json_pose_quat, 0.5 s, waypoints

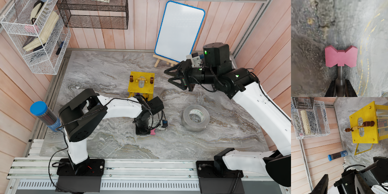R 274 -58 328, 38 79 -49, -20 -45 -87, 37. L 178 31 14, 0 -8 -100, -100 -3 1, 14. Camera -151 41 839, 54 -2 -84, 1 -100 2
{"right": {"position": [0.274, -0.058, 0.328], "rotation": [0.492, -0.843, 0.184, -0.116], "gripper": 0.037}, "left": {"position": [0.178, 0.031, 0.014], "rotation": [0.032, 0.718, -0.695, 0.028], "gripper": 0.014}}

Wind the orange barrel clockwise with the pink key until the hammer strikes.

{"right": {"position": [0.280, -0.039, 0.318], "rotation": [0.493, -0.841, 0.190, -0.114], "gripper": 0.064}, "left": {"position": [0.177, 0.032, 0.061], "rotation": [0.035, 0.721, -0.691, 0.027], "gripper": 0.000}}
